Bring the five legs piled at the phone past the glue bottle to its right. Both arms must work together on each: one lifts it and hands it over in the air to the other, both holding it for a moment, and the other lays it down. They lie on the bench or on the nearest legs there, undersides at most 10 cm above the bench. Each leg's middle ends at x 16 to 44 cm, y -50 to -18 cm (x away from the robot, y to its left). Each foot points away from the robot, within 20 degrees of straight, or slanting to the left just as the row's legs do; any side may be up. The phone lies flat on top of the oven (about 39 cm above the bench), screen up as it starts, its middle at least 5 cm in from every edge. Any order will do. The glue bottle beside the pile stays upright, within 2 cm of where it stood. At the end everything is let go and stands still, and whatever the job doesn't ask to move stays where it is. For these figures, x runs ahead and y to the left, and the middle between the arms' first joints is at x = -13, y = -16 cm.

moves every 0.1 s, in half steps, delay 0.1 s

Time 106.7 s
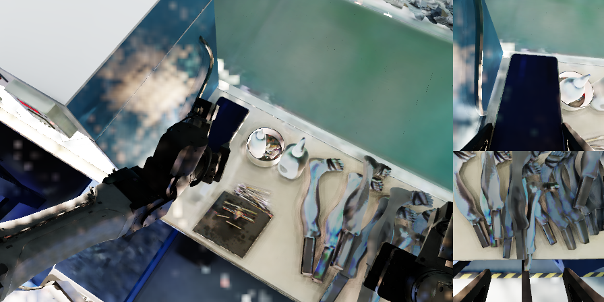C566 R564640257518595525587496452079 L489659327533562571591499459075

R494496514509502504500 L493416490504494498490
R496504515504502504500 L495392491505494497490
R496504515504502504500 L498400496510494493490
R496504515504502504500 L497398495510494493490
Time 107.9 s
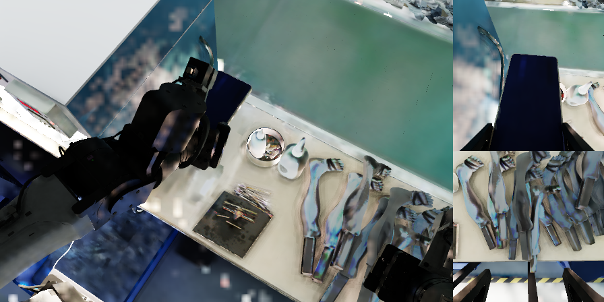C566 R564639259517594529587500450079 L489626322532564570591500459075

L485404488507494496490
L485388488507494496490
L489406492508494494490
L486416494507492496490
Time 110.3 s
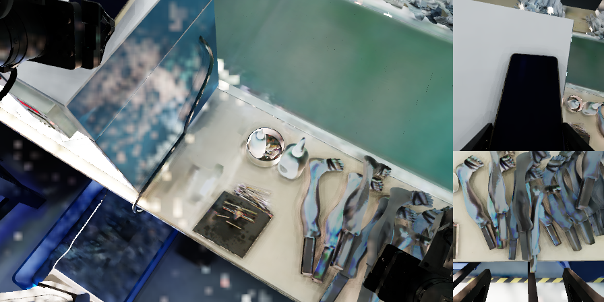C566 R564639259517594529587500450079 L453584331520566573597499474075

L467478541513504495490
L467474541516502496490
L481472534519506497490
L488476526517506498490
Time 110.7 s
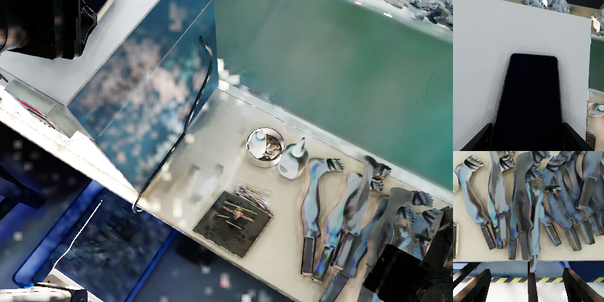C566 R564639259517594529587500450079 L446586336519566572597498476075

L494482523517506498490
L497488521514506497490
L497488520514504497490
L496488513514504497490
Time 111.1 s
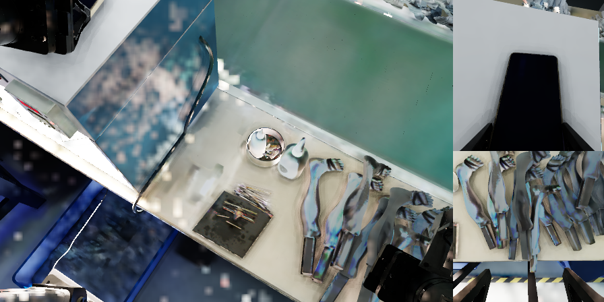C566 R564639259517594529587500450079 L444587339520565573597498475075

L495490512513502498490
L494492510511502499490
L495490507511502499490
L497490504509502500490
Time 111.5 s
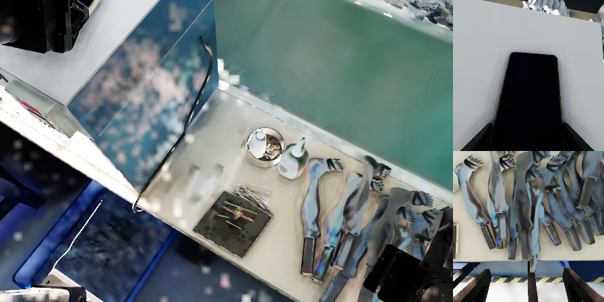C566 R564639259517594529587500450079 L443587340521564574597497475074

L499488503509502500490
L500488500507500501490
L500488500507500501490
L500488500507500501490
L500488500507500501490
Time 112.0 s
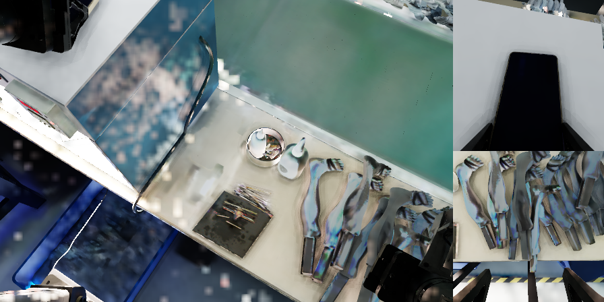C566 R564639259517594529587500450079 L443588340522563575597497474074

L500488500507500501490
L500486500507500501490
L499488503
L499488503
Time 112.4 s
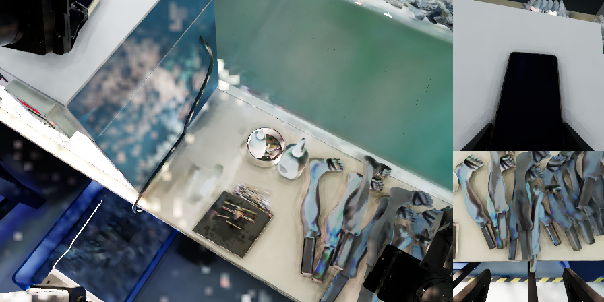C566 R564639259517594529587500450079 L443588340522562575597498474074

L500490504
L499492503
L501494502
hold
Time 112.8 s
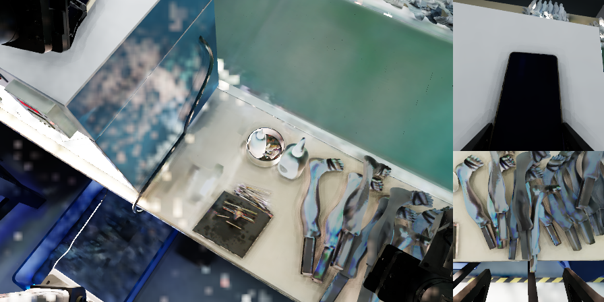C566 R564639259517594529587500450079 L443586340521561577597499474074

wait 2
L500500500
L500502500
L500512500
L502522499
L502524499
L501518502
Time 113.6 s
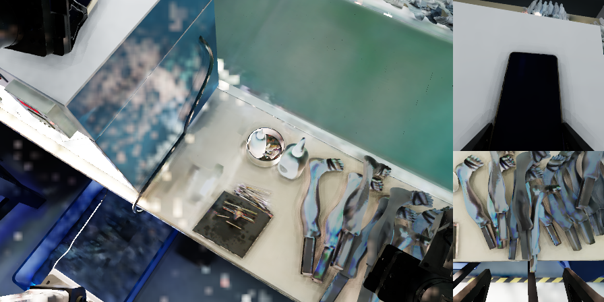C566 R564639259517594529587500450079 L443588340521560577597499474074

L499510503
L499510503
L501510502497500499521
L501510502496500500521
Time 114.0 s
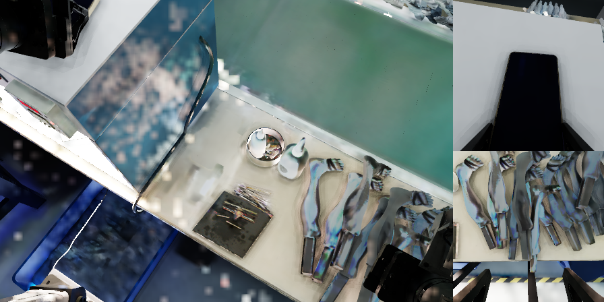C566 R564639259517594529587500450079 L443588340521559578597499474075

L502510499496500500520
L501518497491500500500
L497506486491500500500
L495490476491500500500
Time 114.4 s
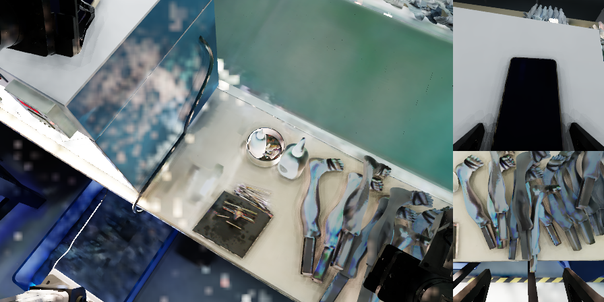C566 R564639259517594529587500450079 L443587341521558579597499474094

L489464452491500500500
L484448432491500500500
L484468428487502500500
L490498436482504500500
